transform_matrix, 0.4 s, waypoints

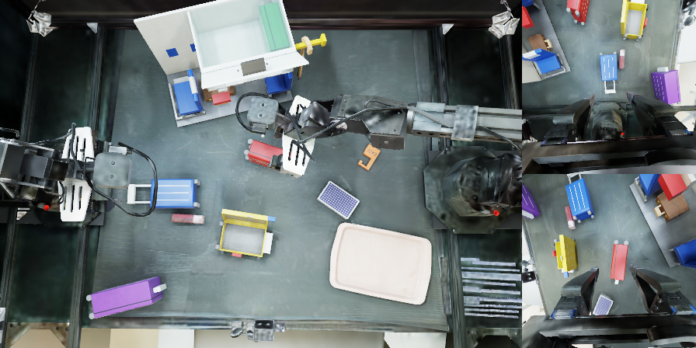R 63 -18 131, -6 48 -87, 97 -18 -16, 60. L -17 278 205, 1 -30 -95, -100 -1 0, 62. Camera -112 0 867, 17 1 -99, 1 -100 -1
right matrix: 0.238 0.970 -0.057 0.063 0.857 -0.183 0.482 -0.018 0.457 -0.163 -0.875 0.131; gripper: 0.060
left matrix: 0.010 -1.000 0.007 -0.017 -0.954 -0.012 -0.301 0.278 0.301 -0.004 -0.954 0.205; gripper: 0.062

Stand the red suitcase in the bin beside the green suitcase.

right matrix: 0.256 0.958 0.129 0.053 0.532 -0.251 0.809 -0.063 0.807 -0.138 -0.574 0.137; gripper: 0.045
left matrix: 0.010 -1.000 0.006 -0.017 -0.953 -0.012 -0.302 0.279 0.302 -0.003 -0.953 0.205
